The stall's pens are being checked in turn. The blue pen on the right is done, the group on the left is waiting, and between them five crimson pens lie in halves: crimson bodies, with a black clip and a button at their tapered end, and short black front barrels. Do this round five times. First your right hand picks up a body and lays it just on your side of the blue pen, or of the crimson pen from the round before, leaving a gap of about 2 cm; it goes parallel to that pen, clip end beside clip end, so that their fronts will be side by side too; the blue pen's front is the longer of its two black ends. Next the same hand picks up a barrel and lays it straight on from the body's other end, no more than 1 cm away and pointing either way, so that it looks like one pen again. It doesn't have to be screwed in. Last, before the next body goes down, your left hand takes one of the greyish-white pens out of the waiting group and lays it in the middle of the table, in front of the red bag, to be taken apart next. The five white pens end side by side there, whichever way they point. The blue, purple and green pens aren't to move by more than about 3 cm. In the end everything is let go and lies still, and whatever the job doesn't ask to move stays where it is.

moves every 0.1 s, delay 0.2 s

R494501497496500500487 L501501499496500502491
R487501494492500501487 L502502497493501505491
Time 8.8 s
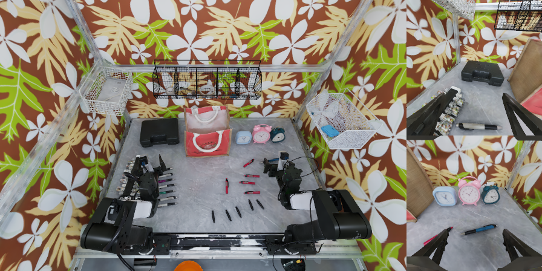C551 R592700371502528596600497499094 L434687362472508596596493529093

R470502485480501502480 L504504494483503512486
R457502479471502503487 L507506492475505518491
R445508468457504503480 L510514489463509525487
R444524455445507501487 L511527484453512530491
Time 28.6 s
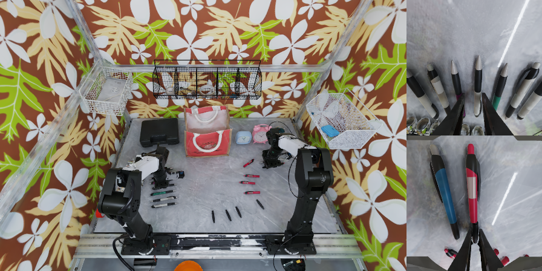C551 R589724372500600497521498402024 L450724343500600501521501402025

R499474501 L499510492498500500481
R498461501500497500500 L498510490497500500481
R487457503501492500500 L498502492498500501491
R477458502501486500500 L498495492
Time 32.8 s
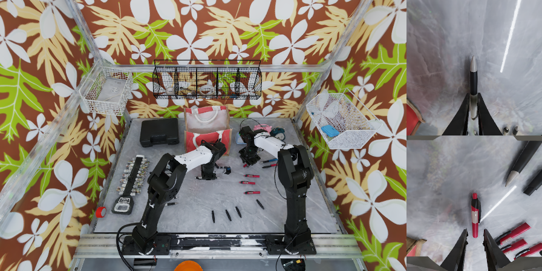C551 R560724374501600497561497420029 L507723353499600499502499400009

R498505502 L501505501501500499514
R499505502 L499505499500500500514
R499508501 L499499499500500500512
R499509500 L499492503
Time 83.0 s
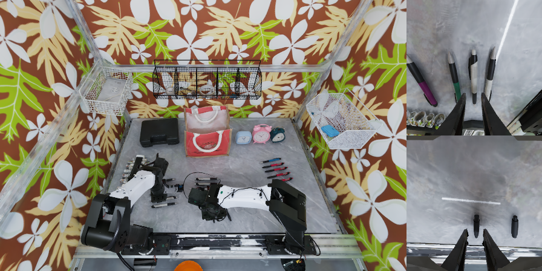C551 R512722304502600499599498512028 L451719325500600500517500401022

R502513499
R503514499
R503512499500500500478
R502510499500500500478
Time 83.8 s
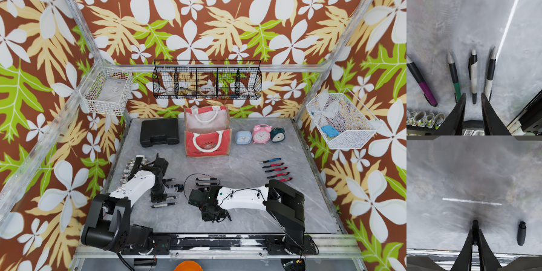C551 R512725304501600500599499512009 L451719325500600500517500401022

R517465505499508500500
R525464512500514502500
R547475520500526501500
R566488527499536499500
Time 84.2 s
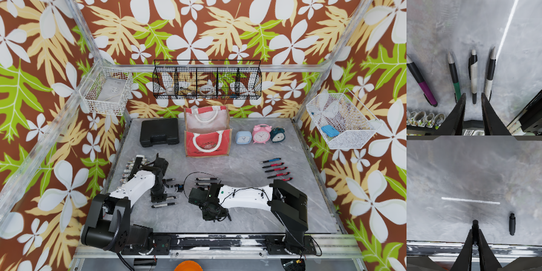C551 R514717305501600500600499510009 L451719325500600500517500401022

R580498530498543498500
R581499532499546499500
R578498533500547501500
R576498533501547502500
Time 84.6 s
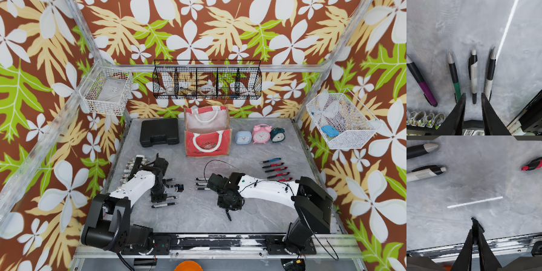C551 R536715316503600498595497471009 L451719325500600500517500401022

R575499532501547502500
R575500531500546501500
R574501530500544501500
R574503529500542502500
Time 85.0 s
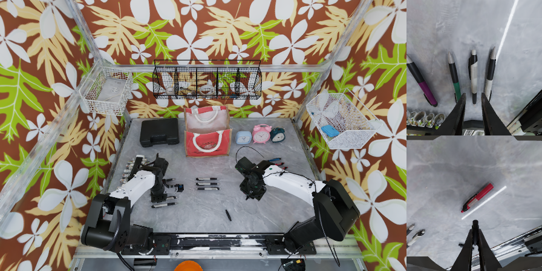C551 R562714330502600498568498427009 L451719325500600500517500401022

R567505525500535502500
R559507524500528502500
R539506521501517502500
R525504520503508503500
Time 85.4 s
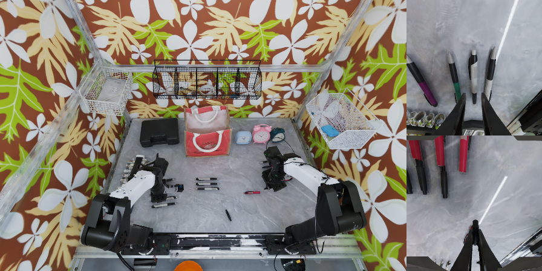C551 R586715339502600496530495405009 L451719325500600500517500401022

R511501513503502503500
R504500509503501503500
R501500505503500502500
R500500504502501502500
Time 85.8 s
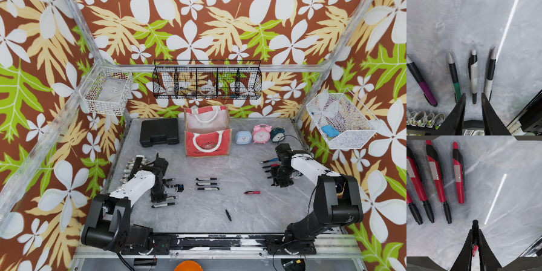C551 R592716343501600496524496403009 L451719325500600500517500401022

R500500504502501502500
R500500504502501502500
R500500504
R499500503
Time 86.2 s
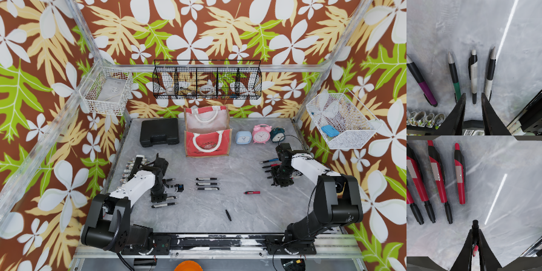C551 R592716343501600497524497403009 L451719325500600500517500401022

hold
hold
hold
hold
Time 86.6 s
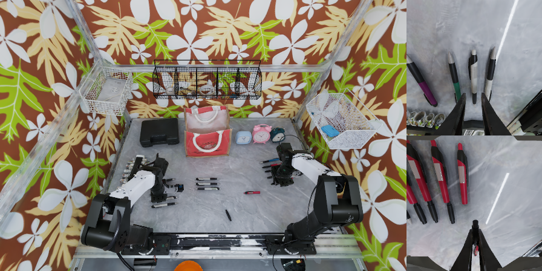C551 R592716344499600498524498403009 L451719325500600500517500401022

hold
R500508509
R500515519
R500519518
R500518513
R500512506
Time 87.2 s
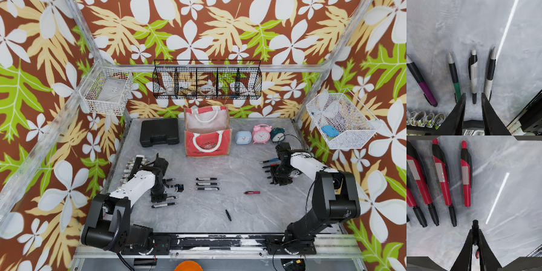C551 R592720347499600496524497403009 L451719325500600500517500401022

R500510502
R499509498
R499508495
R500507495
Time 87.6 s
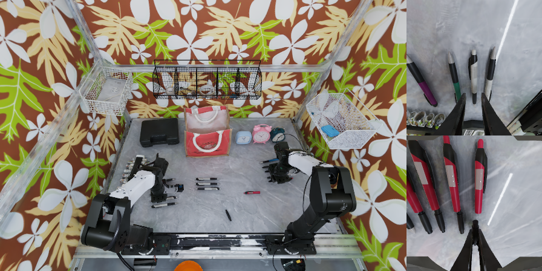C551 R592722350499600500524500403009 L451719325500600500517500401022

R500506494
R499506493
R500505494
R504503497 L500506502
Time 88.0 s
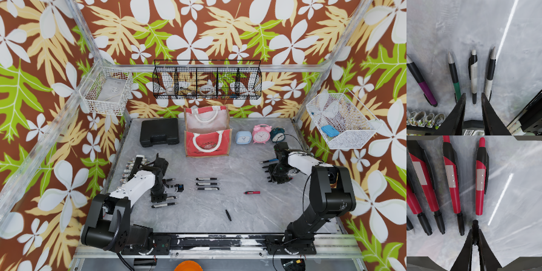C551 R592723350499600499524499403009 L451719325500600500517500401022

R509501501 L500512503
R509501501 L500515503
R507500502 L500516501
R503500502501499500516 L500514502
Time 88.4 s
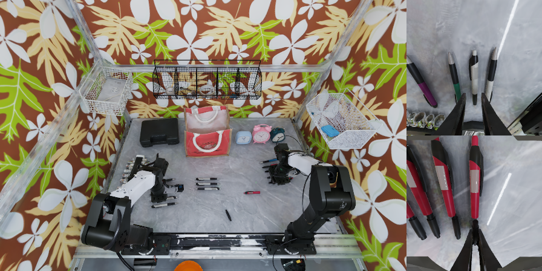C551 R594724349499600497523498403009 L451721325500600499517499401022

R501500502501499500516 L501512502
R501493502501499500511 L501512502
R501487501 L500511501
R500473501 L500509501501499500483
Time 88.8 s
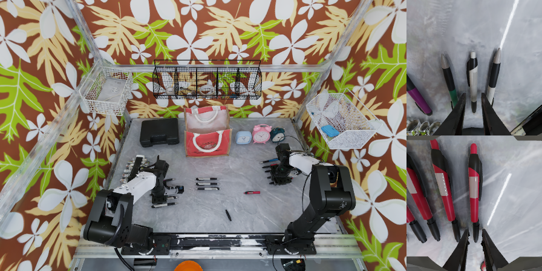C551 R594724349499600498523498403024 L451724324500600499517499401022

R500460501 L500507502501499500483
R490456497502502500500 L500498499500499500492
R479460489501505500500 L500490498
R461474474499509500505 L501473498
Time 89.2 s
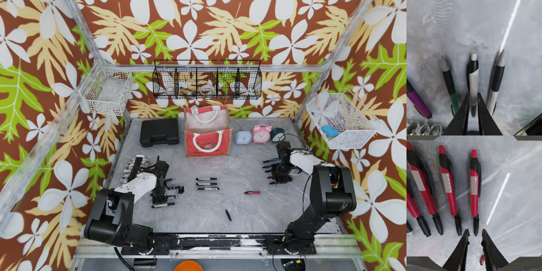C551 R594717350499600499523499403024 L451725325500600501517501401010

R447484467498513500505 L502457500
R444494464499515500500 L514455504500501500490
R448500464499516500500 L525463500
R464506473499515499500 L544482497495504501491
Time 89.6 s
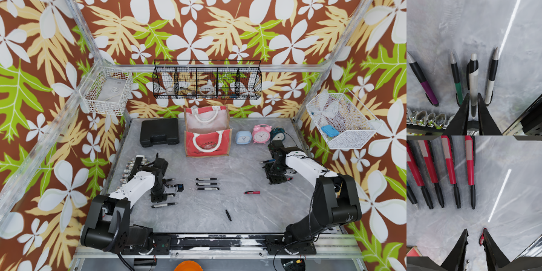C551 R579712342499600498519499402028 L451714327501600504518504402009

R475509484501513499500 L558493497495504502491
R488511495502510500500 L569500502496504502491
R495512500503507500500 L574500507498502501491
R498510502503504500500 L576499511500501500491
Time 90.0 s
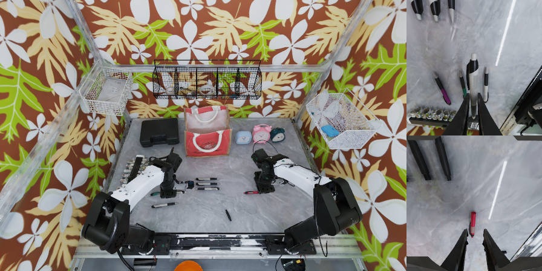C551 R569716334500600496510496401028 L469710327500600500507500400009

R499508503502503500500 L577499512501500500491
R499504503 L571503510501500500491
R499501502 L564506508
L545512505499498501491
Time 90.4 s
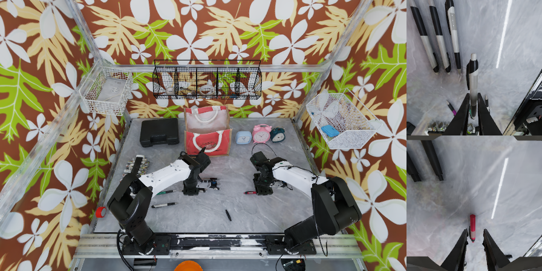C551 R568719334499600497507497400028 L494710331500600500500500400009

L532516504
L516519501
L511519501
L509515501
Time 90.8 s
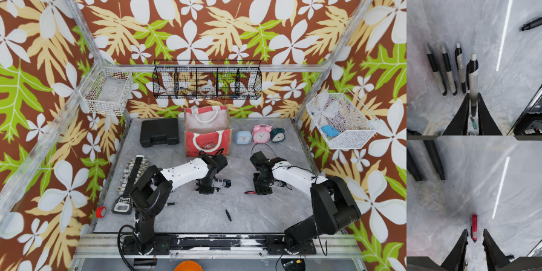C551 R568719335499600498506498400028 L505714332499600499501499400009

L507514500
L505512499
L505510498
L504509498
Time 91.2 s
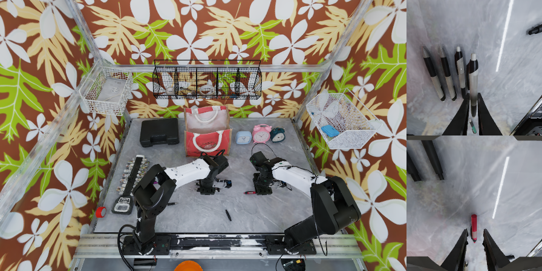C551 R568719335499600498506498400028 L505716333499600499502499400009

L504509498
L504509497
L503507497
L502504498
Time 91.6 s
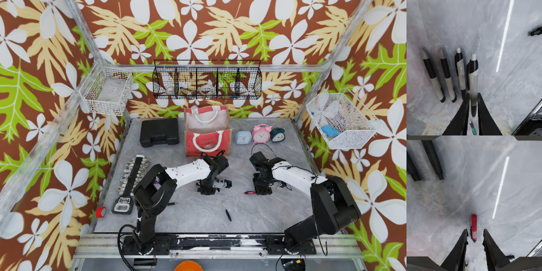C551 R568719335499600498506498400028 L506718333499600499502499400009

hold
hold
hold
hold
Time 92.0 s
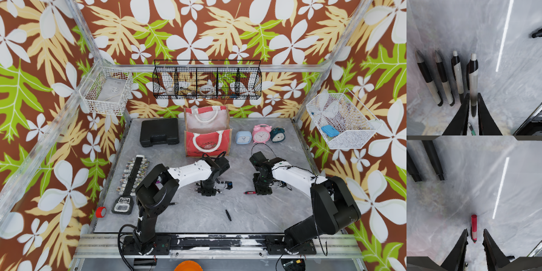C551 R568719335499600498506498400028 L507718332499600499502499400009

R500505502 L500506501
R500511504500499500500 L501512502
R500515504 L500515501
R500517504 L500514501
R500515504 L500510501
R500512505 L500506501
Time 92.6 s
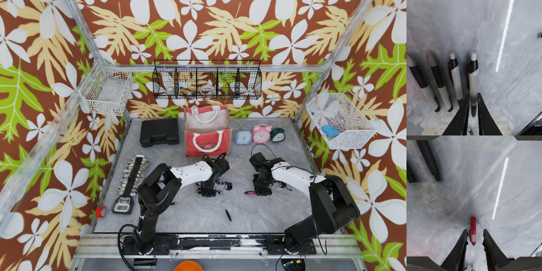C551 R569722334500600497506497400028 L506723332498600499502499400009

R499510506 L500504501501500499514
R499510506 L500503501501500499514
R500510505 L500495501501500499512
R500511504 L500488502
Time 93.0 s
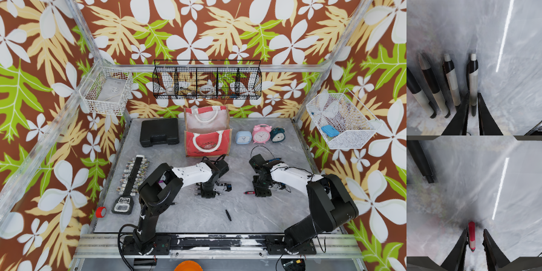C551 R569724334500600498506498400028 L506724332498600498502498400021

R500509504501499500478 L499474502
R500508505501499500478 L499460503
R500499504500499500489 L489455501502499499500
R500491503 L478456498503498498500
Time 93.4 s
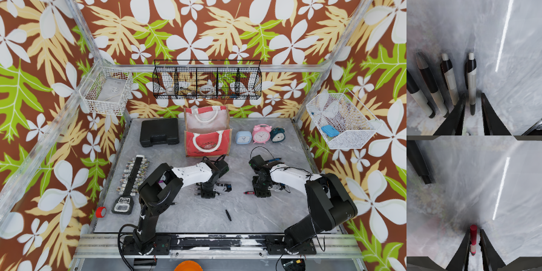C551 R569725334500600498506498400010 L506723332497600497502497400022

R500475503 L455468490502496499500
R500458504500497500500 L437482485500495501500
R503455507501489501490 L424490483500494502500
R508462504500480500490 L424492484501495501500
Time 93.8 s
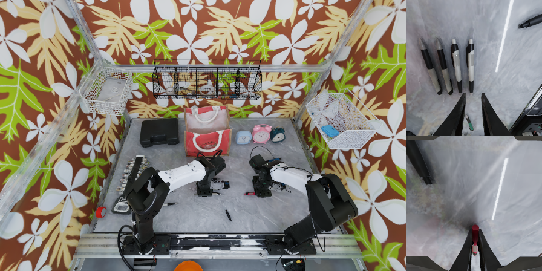C551 R569720334500600498506498400010 L497713329500600499506499400022

R516480500498465499491 L425492484502496499505
R521491500497453498491 L426492485502497499505
R523495504499442499491 L432496486502499500500
R523496508500435501491 L439501485501501500500
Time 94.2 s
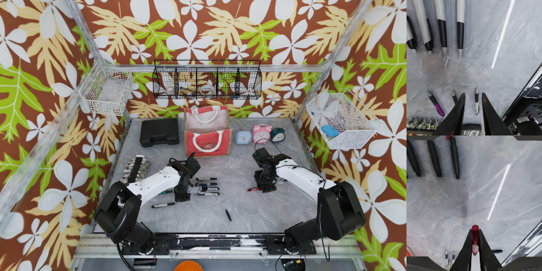C551 R572712335500600498531498405010 L471712322500600499517499402026

R523496510501431501491 L455507488500504501500
R522496510501429501491 L468511491500506501500
R521496510502428502491 L484513496501507500500
R522496510502427502491 L492514500502506500500
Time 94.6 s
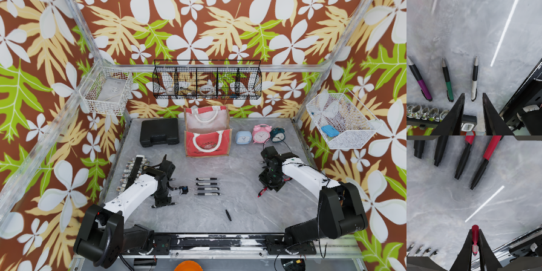C551 R579712336501600496579497439010 L455714318500600498521498402026

R522496511502427502491 L497509504504504499500
R522496512502427502491 L499506506504503499500
R521496512502427502491 L499503506503502500500
R521496514502427502491 L498501504
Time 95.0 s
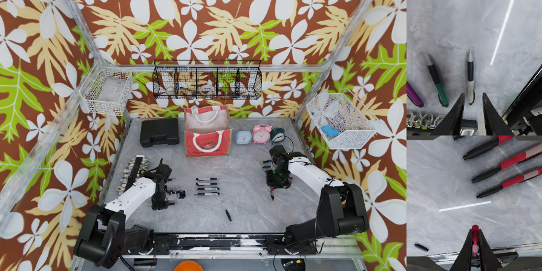C551 R587712336502600496600498500010 L453719317500600498518498402026

R521496515502426502491 L498499503
R521497515502426503491 L498498502
R522499514501426503491 L497498502
R522500513501427503491 L497498501
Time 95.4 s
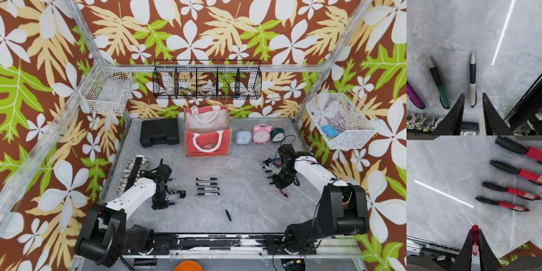C551 R595711338503600498578499562010 L454719317500600499517499402026

R521499514501428503491 L497498501
R521499515501429503491 L498499501
R519502515502438503491 L499499501
R518506513502447503491
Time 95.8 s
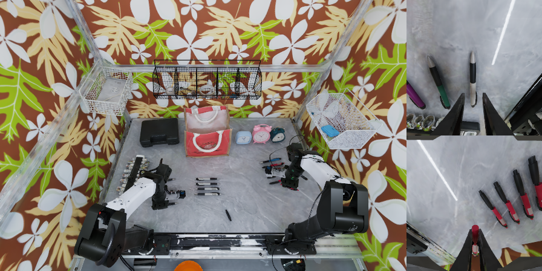C551 R603711340503600498523501597010 L453719317500600499516499401026

R513511512502463503491
R509515512502475502491
R504518511502486502491
R502521508502492502491
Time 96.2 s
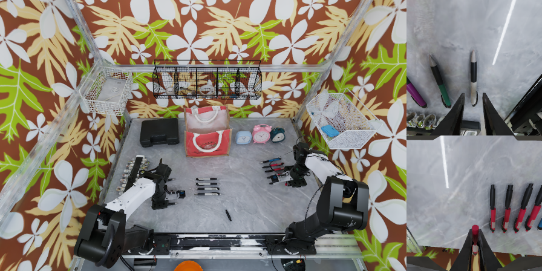C551 R608713342502600498483502598010 L453719318499600500516500401026

R501519506502496503491
R501515506502498503491
R501509508502499502491
R501507507502499502491
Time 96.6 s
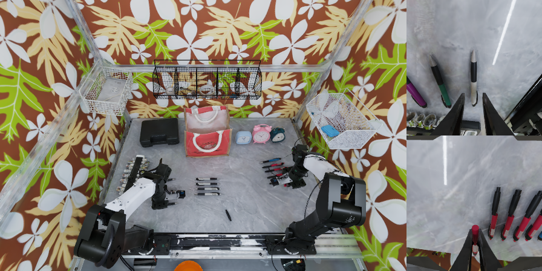C551 R608717342502600499477502597010 L453719318499600500516500401026

R500506505
R500506504
R499505503500499503491
R499505503500499503491
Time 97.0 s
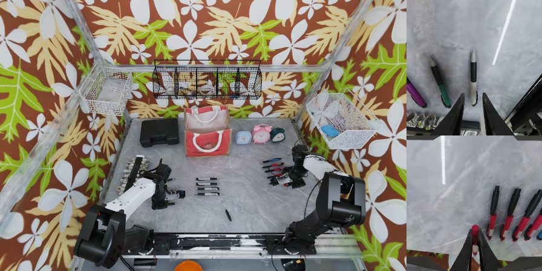C551 R608718343503600500477501597010 L453719318499600500516500401026

R499504503
R499502503
R498500503
R498499502
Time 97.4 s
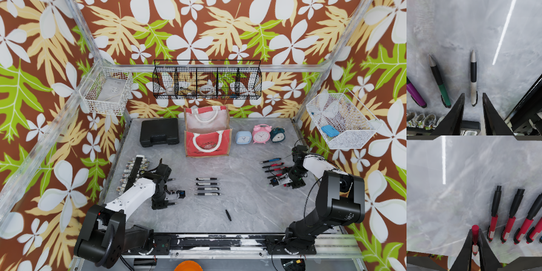C551 R608719343502600499476501597010 L453719318499600500516500401026

R499499502
hold
hold
hold
